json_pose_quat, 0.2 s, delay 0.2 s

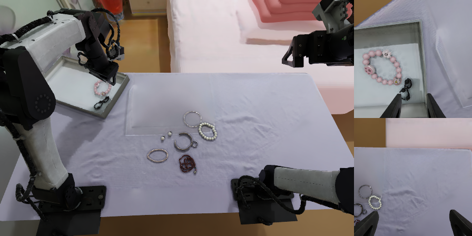R 281 -356 309, 50 -2 -87, 0 -100 2, 94. L 409 223 87, 1 -1 -100, -49 -87 0, 33. Camera -32 -6 617, 45 -5 -89, -5 -100 3
{"right": {"position": [0.281, -0.356, 0.309], "rotation": [0.009, 0.966, 0.000, 0.257], "gripper": 0.094}, "left": {"position": [0.409, 0.223, 0.087], "rotation": [0.002, 0.967, -0.253, 0.007], "gripper": 0.033}}

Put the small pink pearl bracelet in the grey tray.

{"left": {"position": [0.289, 0.147, 0.093], "rotation": [-0.001, 0.884, -0.468, -0.007], "gripper": 0.051}}
